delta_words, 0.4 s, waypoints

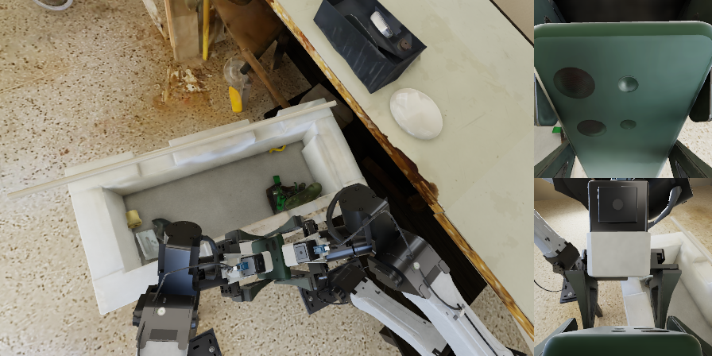R 116 522 3, -87 44 -20, -21 2 98, 82. L 101 570 -1, 92 33 19, 20 -1 -98, 82. Camera 993, 18 94 29, 98 -19 0

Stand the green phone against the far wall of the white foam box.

R tipaway 0 close 12 L right 1 up 1 near 1 tipaway 0 open 10
